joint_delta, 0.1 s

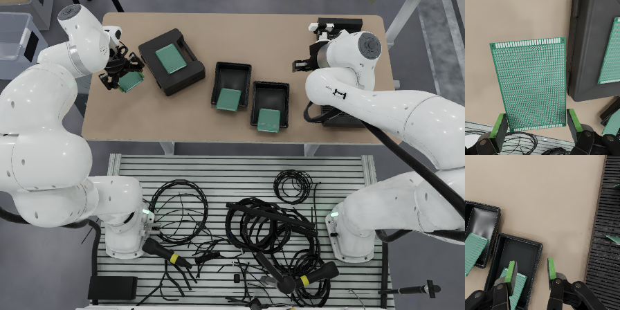R joints 22 -24 2 -153 19 158 0, 466 -202 172, 41 31 -86, 22 -95 -24, 41. L joints 2 -17 0 -142 -15 123 -22, 432 391 119, 0 -21 -98, 56 -81 17, 80. Camera -215 18 1148, 35 1 -94, 2 -100 -1

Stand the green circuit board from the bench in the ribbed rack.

R499489500506512481532501 L471504497511463488538470
